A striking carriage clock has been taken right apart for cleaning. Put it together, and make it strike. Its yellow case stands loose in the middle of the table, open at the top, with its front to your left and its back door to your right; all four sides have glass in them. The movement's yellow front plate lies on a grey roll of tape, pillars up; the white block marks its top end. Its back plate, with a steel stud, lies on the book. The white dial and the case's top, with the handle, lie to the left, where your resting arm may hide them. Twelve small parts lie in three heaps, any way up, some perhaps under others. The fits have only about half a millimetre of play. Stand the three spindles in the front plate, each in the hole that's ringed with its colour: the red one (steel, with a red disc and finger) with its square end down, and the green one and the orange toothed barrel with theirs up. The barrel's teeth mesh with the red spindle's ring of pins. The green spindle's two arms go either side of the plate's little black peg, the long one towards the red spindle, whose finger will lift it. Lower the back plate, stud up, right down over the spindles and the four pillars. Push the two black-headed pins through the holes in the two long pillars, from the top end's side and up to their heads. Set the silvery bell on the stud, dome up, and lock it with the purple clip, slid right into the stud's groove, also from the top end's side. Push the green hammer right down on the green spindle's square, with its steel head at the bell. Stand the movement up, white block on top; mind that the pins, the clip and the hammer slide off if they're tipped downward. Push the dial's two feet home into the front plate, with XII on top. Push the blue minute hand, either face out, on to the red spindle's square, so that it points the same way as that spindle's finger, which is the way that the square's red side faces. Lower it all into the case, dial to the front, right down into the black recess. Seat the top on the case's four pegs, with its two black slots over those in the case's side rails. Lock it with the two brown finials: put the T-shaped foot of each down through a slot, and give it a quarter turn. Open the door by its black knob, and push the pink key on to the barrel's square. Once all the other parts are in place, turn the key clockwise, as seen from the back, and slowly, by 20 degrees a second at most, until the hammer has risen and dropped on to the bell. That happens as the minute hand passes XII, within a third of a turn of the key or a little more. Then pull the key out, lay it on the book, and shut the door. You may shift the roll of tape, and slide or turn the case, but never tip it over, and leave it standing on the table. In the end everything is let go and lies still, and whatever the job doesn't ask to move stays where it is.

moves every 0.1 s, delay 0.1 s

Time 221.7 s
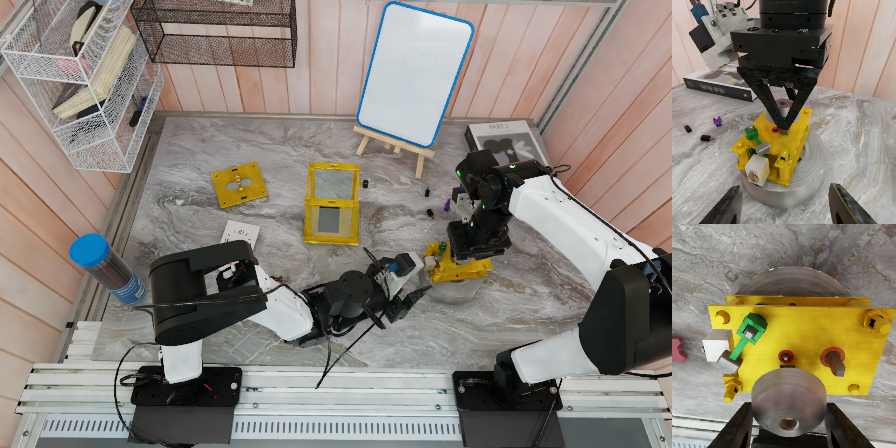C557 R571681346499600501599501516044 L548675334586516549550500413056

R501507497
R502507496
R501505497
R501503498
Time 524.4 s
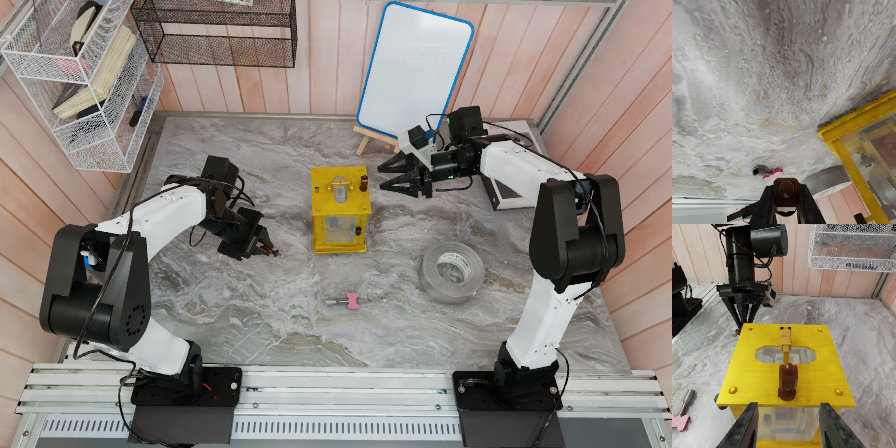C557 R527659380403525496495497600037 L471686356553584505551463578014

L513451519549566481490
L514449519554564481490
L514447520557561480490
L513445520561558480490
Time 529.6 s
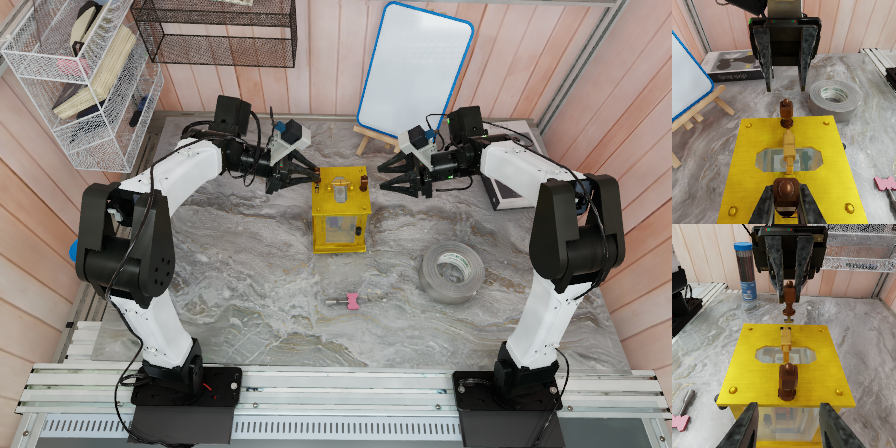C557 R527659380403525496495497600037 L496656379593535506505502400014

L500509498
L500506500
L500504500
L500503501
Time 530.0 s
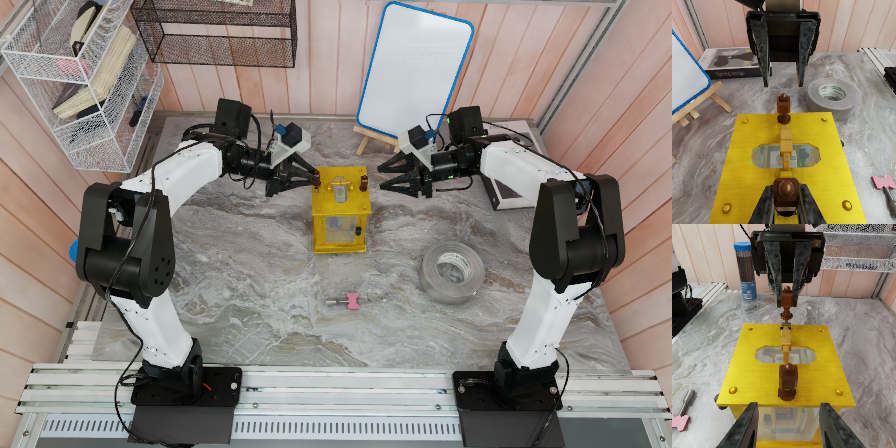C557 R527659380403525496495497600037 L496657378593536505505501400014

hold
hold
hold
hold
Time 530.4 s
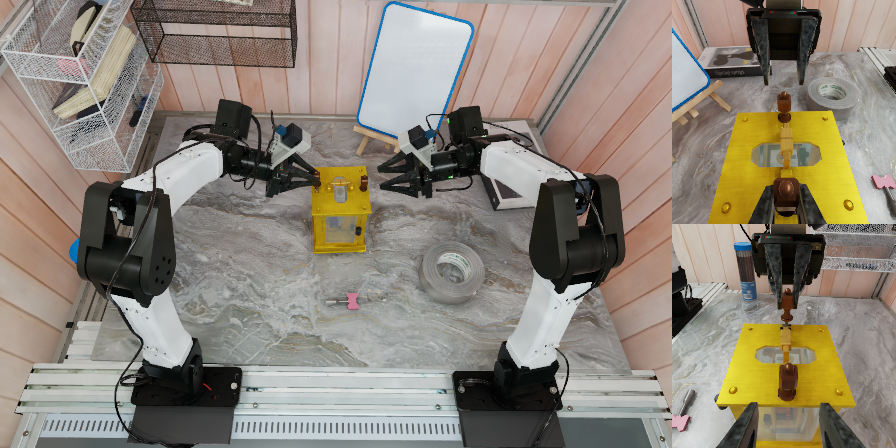C557 R527659380403525496495497600037 L496658379593536505505500400014

hold
L498500501
L496500501500499500490
L496501501
L497503501
L498504501
L498504501
L498504501
L498504501
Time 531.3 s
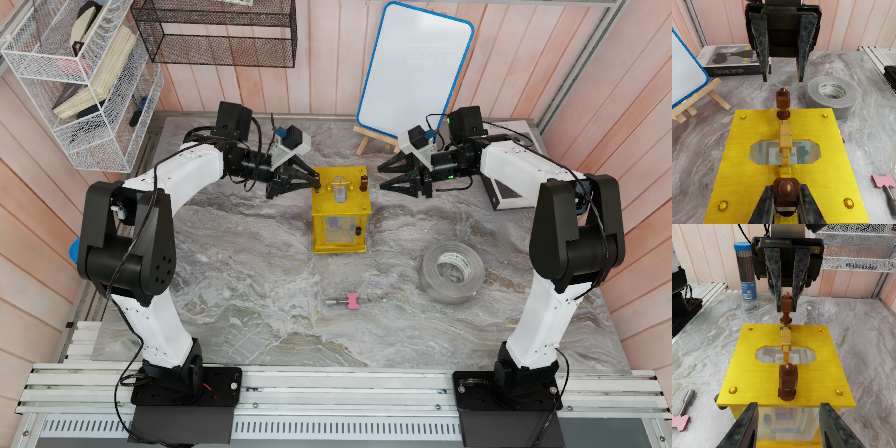C557 R527659380403525496495497600037 L496659378593536505505500400014

L498504501
L499504501
L498504501
L498504502
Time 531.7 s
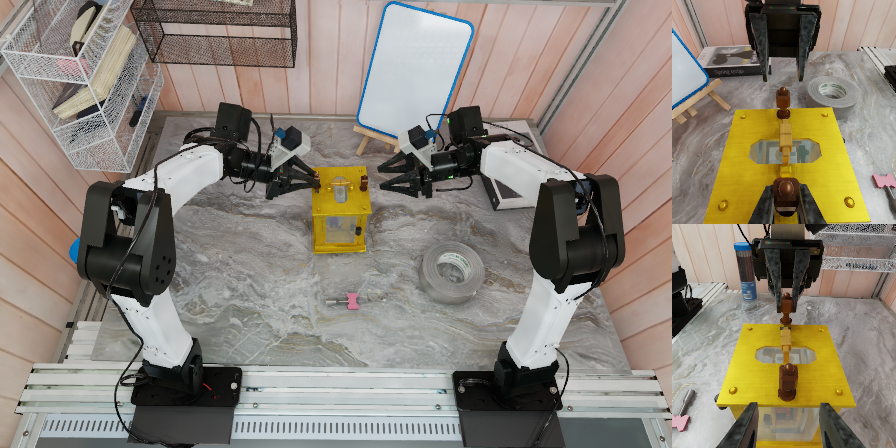C557 R527659380403525496495497600037 L496659378594535505505500400014

L498504502
L498504502
L498504502
L498504502
L499504501
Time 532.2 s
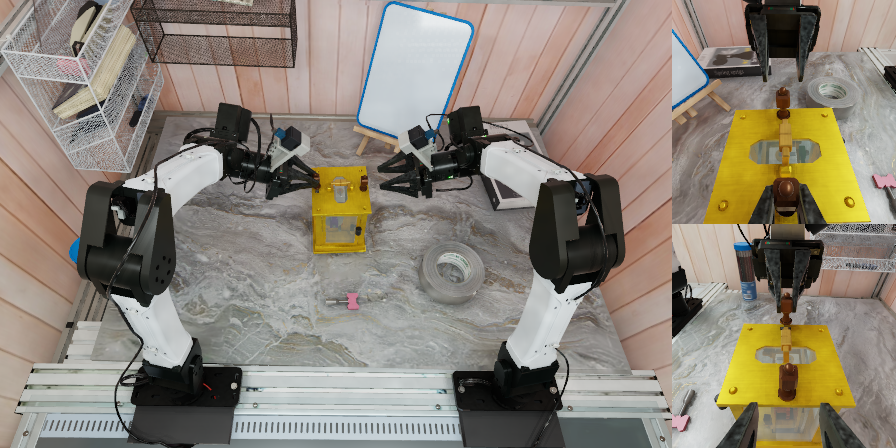C557 R527659380403525496495497600037 L496659378594535505505500400014

L499504501
L499503501
hold
L499495501
L499495500
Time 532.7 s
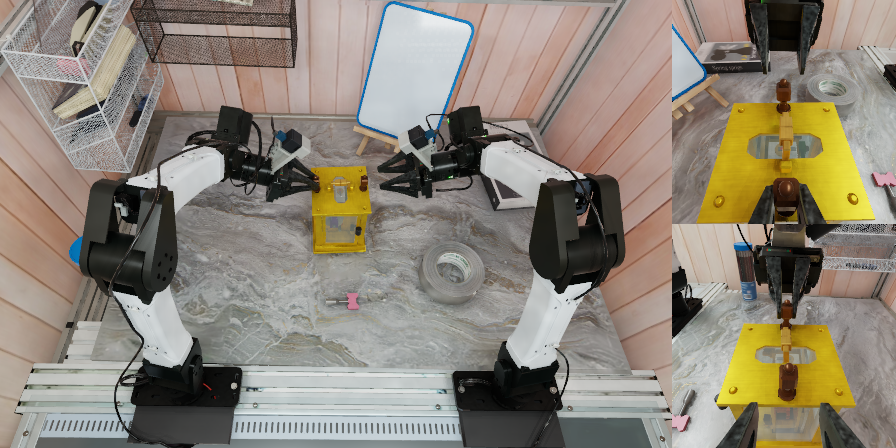C557 R527659380403525496495497600037 L496662378593535504505499400014

L500495500
L500496500
L500498500
L500501500
L499504501
L500504501
L500504500
L500505500
L500504499
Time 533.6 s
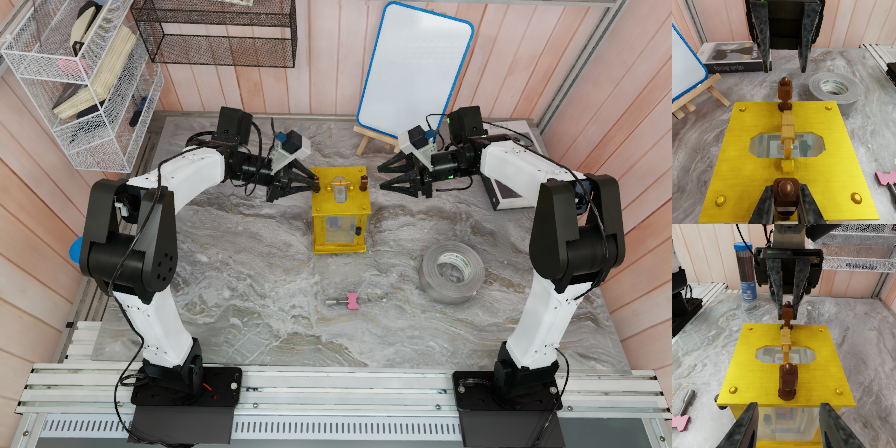C557 R527659380403525496495497600037 L496662379593536505505500400014

L500504499
L500504498
L499504498
L500504498
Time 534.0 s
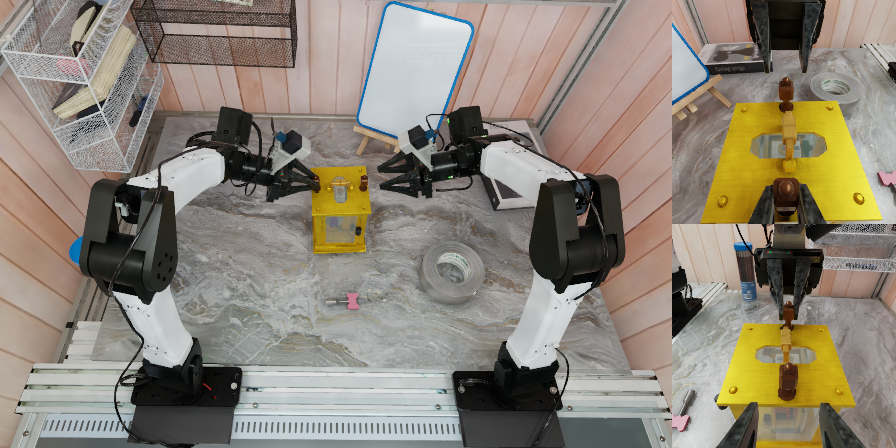C557 R527659380403525496495497600037 L496662379593535506505501400014

L500504498
L499504498
L499504498
L499504498
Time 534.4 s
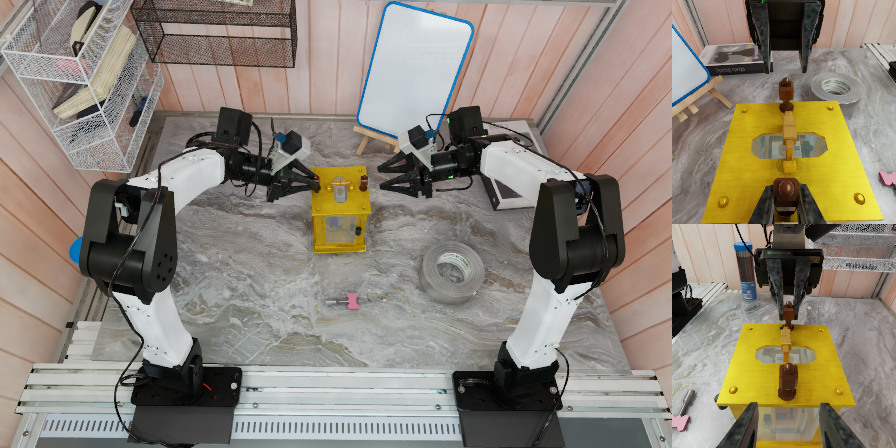C557 R527659380403525496495497600037 L496662379594535506505502400014

L500504498
L499504498
L499504498
L499504498
L500503498
L500501499
L500498499
L500494499
L500490499
L500487499
L500484499
L500480500
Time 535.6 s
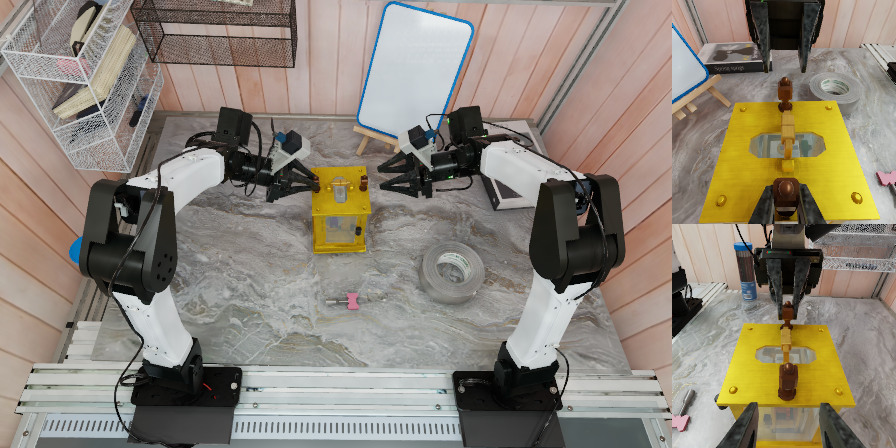C557 R527659380403525496495497600037 L496662379593536505505500400014

L500479502
L500478503503500500490
L500478503504500499490
L499478503504500498490
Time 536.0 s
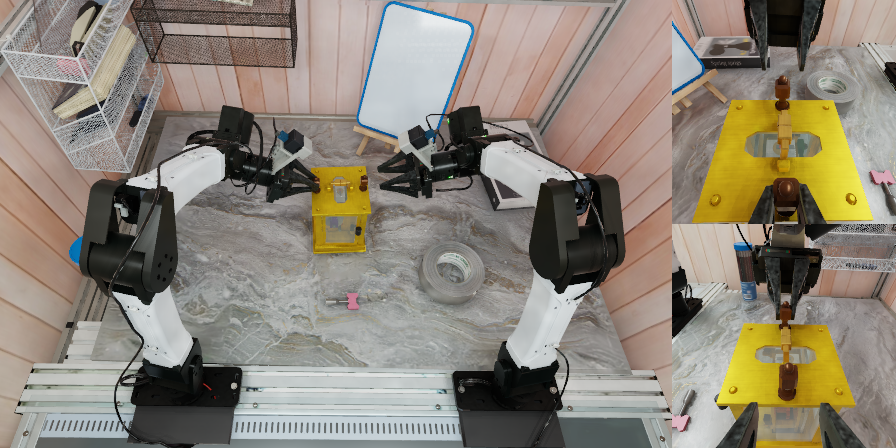C557 R527659380403525496495497600037 L496662378592538504506497400014

L499478503504500497490
L499478503504500497490
L499478503504500497490
L499479503505500497490
L500479503505501497490
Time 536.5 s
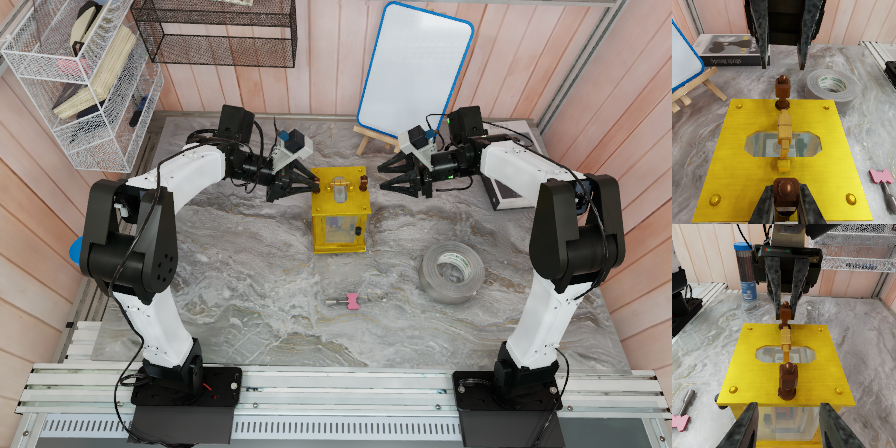C557 R527659380403525496495497600037 L496662378592539504506496400014

L500479503505501497490
L500480502505501496490
L501480502506501495490
L501480502506501495490
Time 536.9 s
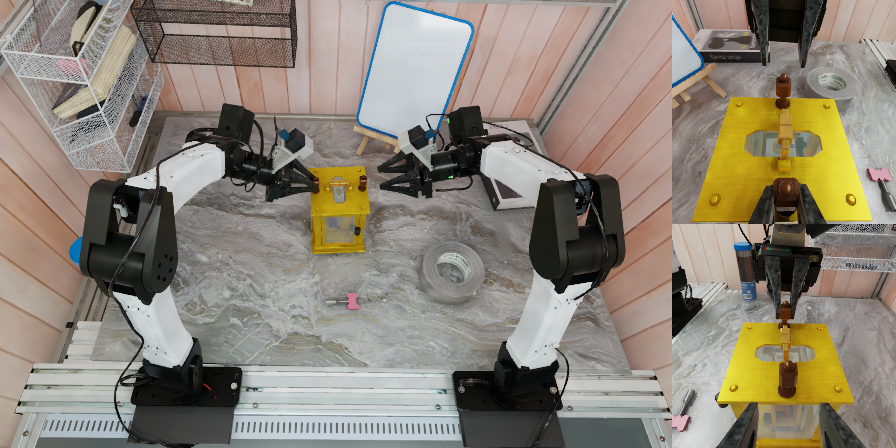C557 R527659380403525496495497600037 L496662378591541504507495400014

L501481502506501495490
L501481502505501495490
L501481502505501495490
L501482502505501496490
L502482502505502496490
L503482501505502495490
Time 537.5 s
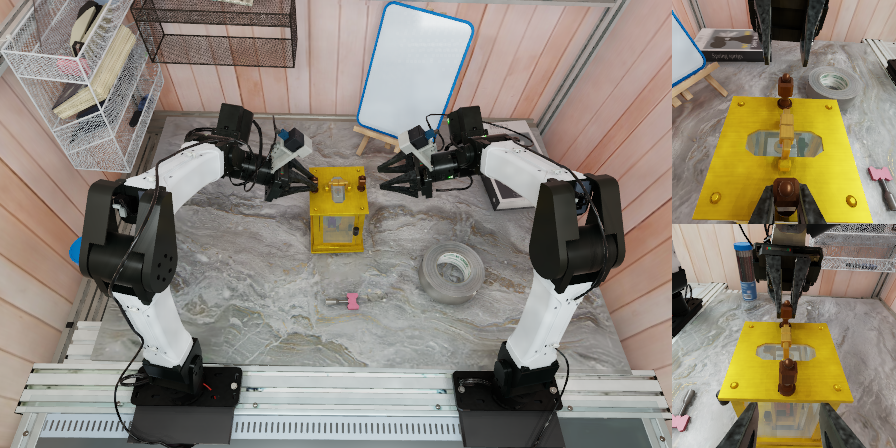C557 R527659380403525496495497600037 L495662378591541506508495400014

L504483500505503495490
L505483500505503495490
L505483500505503495490
L505484500505503496490
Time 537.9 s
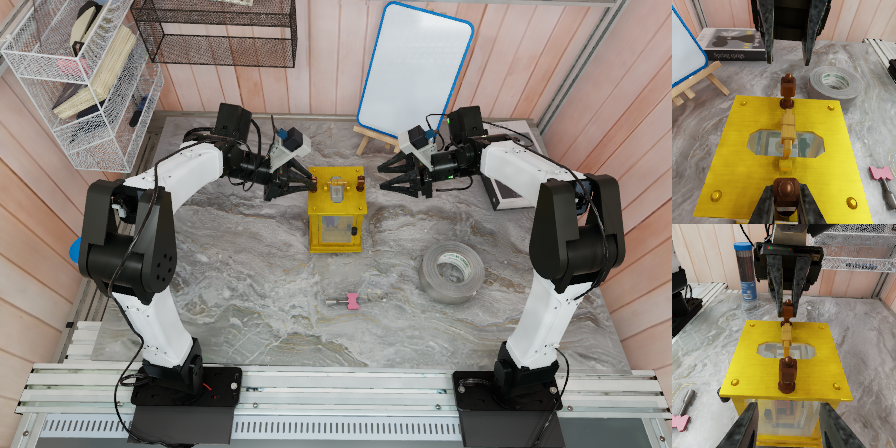C557 R527659380403525496495497600037 L495662379591541506508495400014

L505484500505503496490
L505485500505503496490
L505487499504503496490
L505488499504503496490
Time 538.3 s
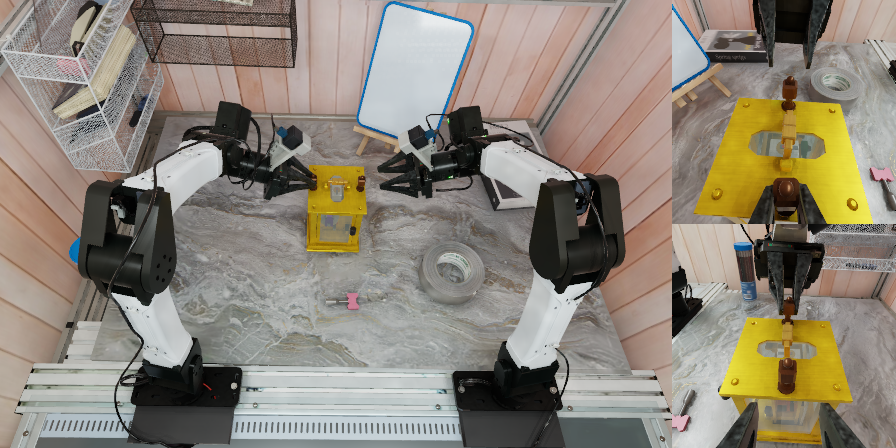C557 R527659380403525496495497600037 L495661379591541506509496400014

L504489498504503496490
L505489498503503496490
L505490498503503496490
L505490498503503495490
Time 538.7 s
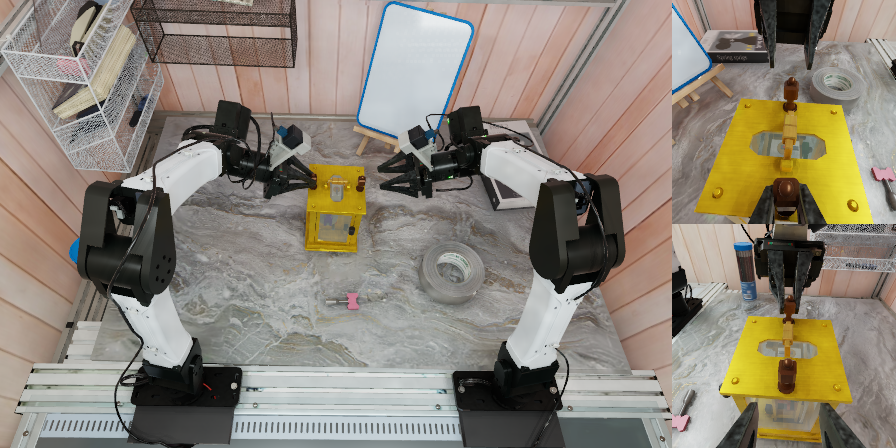C557 R527659380403525496495497600037 L495661379591541507509497400014

L505491497502503495490
L504491497502503495490
L504492496501503495490
L503495496500503496490
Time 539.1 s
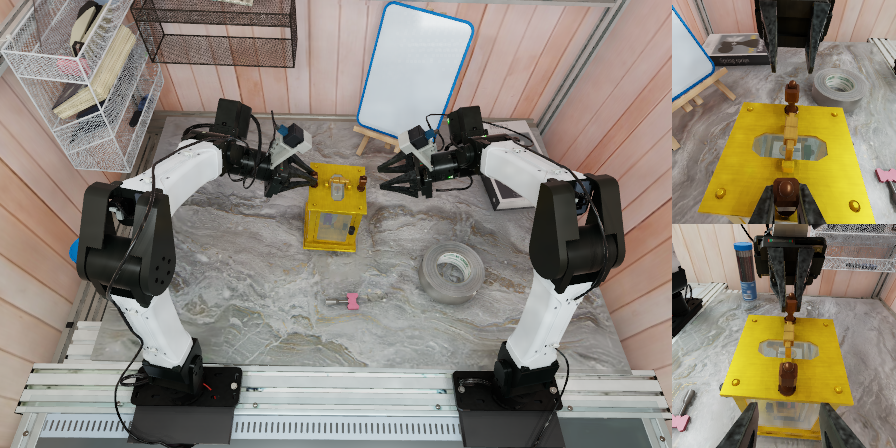C557 R527659380403525496495497600037 L495660380591541508509500400014

L502496496499503496490
L502496496499503496490
L503496496499503496490
L502496496499503496490
L502496496499503496490
L503496496499503496490
L503495496499503496490
L504495494499504496490
L507495493499504496490
L507494492499504496490
L508494491499504496490
L507493492499504496490
L507492492499504496490
L506492493499503496490
L506492493499503496490
L506492493499503496490
L506492493499503496490
L506492493499503496490
L505493493499503496490
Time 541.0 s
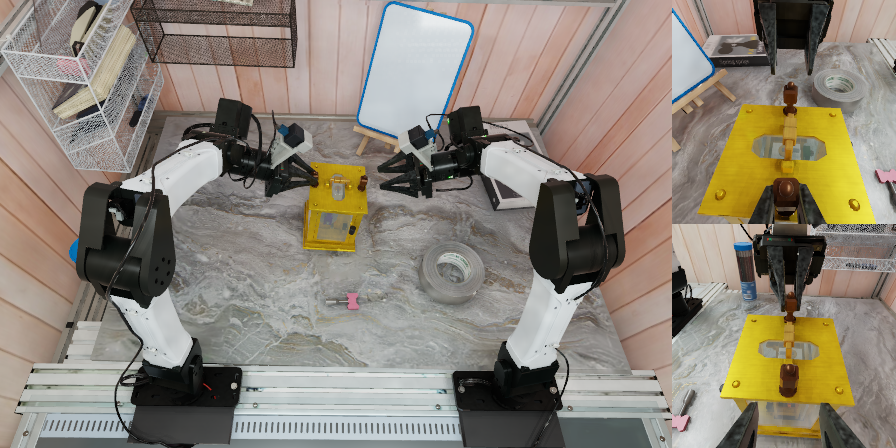C557 R527659380403525496495497600037 L495659380591541508509500400014

L504493494499503496490
L503495495499503496490
L499527497490500503490
L495584502471494513490
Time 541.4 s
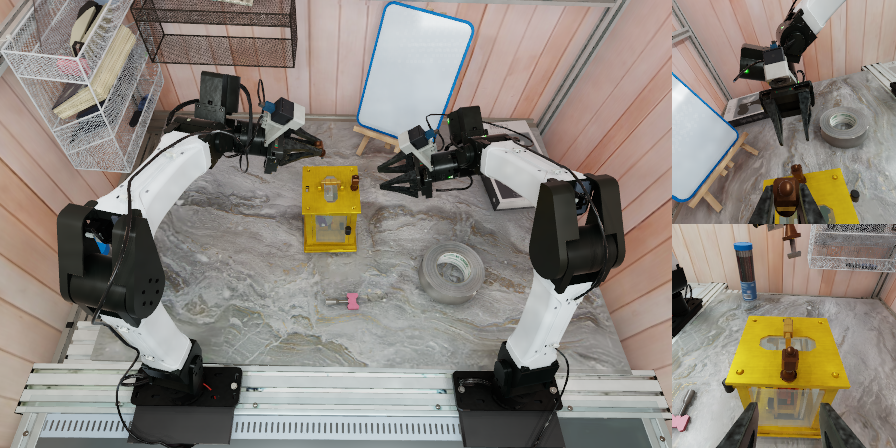C557 R527659380403525496495497600037 L498632377598521507501528404014

L494606509463490517490
L494597507467490518490
L493575505474490516490
L493554504481491514490
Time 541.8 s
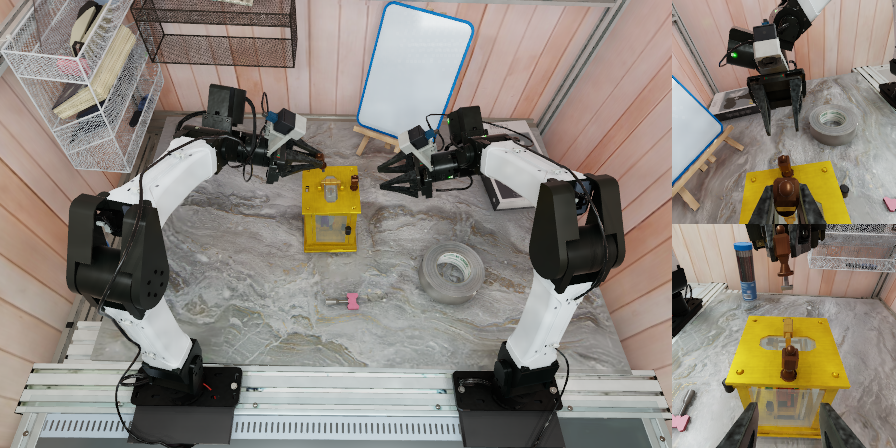C557 R527659380403525496495497600037 L498644377597524503500514401014

L494539503486493512490
L495527502490494510490
L495519501493495508490
L496515501494496507490
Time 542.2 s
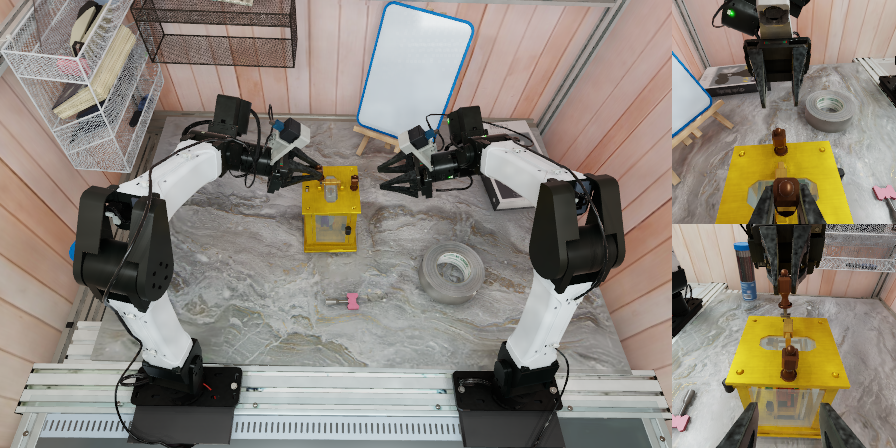C557 R527659380403525496495497600037 L498652378595530504502505400014

L497514501495497506490
L497513501495497506490
L496513501496497505490
L496513501496497504490
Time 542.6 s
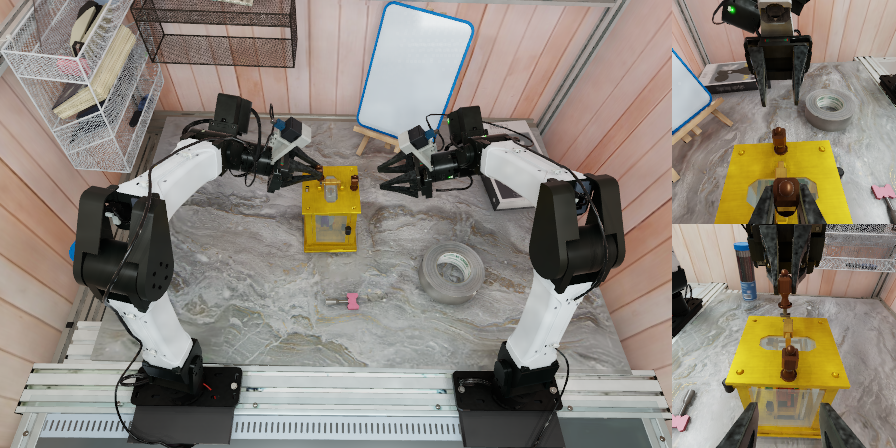C557 R527659380403525496495497600037 L498652378595532504503504400014

L498511500497498503490
L502497500
L504489500504503495490
L504489500504503496490
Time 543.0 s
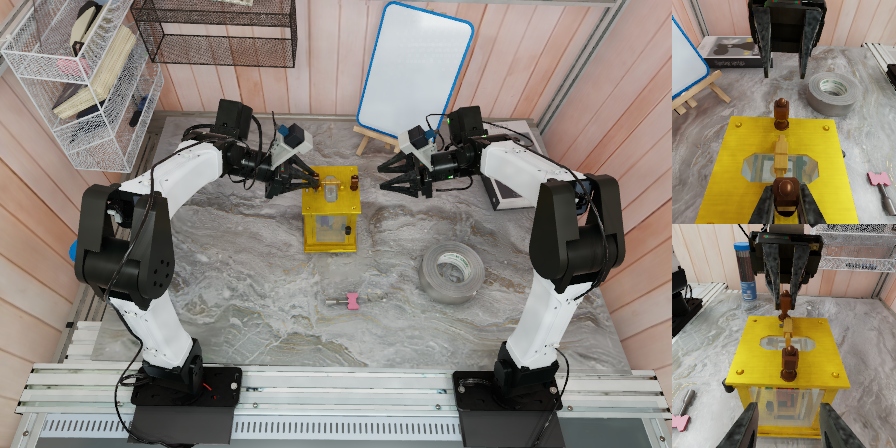C557 R527659380403525496495497600037 L496658378592540506508497400014

L504489500504503496490
L504489500504503496490
L503489500504503496490
L502490501503502496490
L501490501503502497490
L501491501503502497490
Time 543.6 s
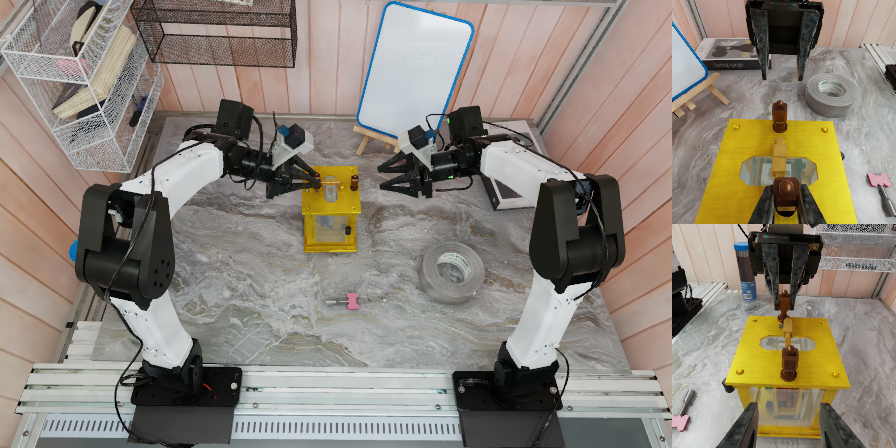C557 R527659380403525496495497600037 L496658378592539506507498400014

L502491501503501497490
L502491501503501497490
L502491501502501497490
L502492501502501498490
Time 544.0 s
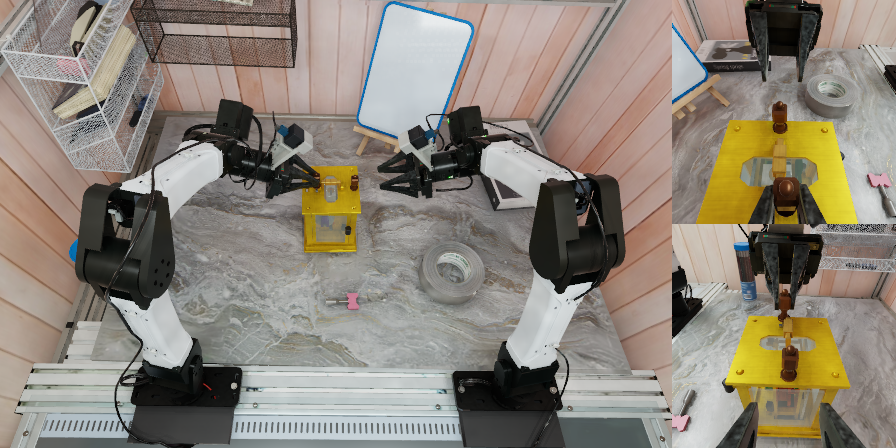C557 R527659380403525496495497600037 L496658378592538505507498400014

L502493500
L502494500
L502495499
L502496499
